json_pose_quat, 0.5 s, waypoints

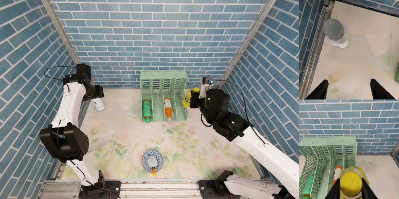R 364 -176 354, 96 2 -29, 3 -100 0, 33. L 437 373 241, 44 12 -89, 27 -96 1, 69. Camera -53 61 800, 64 -1 -77, -1 -100 1
{"right": {"position": [0.364, -0.176, 0.354], "rotation": [0.007, -0.804, -0.011, -0.595], "gripper": 0.033}, "left": {"position": [0.437, 0.373, 0.241], "rotation": [0.029, -0.963, -0.136, -0.231], "gripper": 0.069}}

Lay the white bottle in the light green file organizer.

{"right": {"position": [0.365, -0.174, 0.352], "rotation": [0.008, -0.805, -0.013, -0.593], "gripper": 0.012}, "left": {"position": [0.484, 0.421, 0.262], "rotation": [0.039, -0.946, -0.111, -0.304], "gripper": 0.068}}
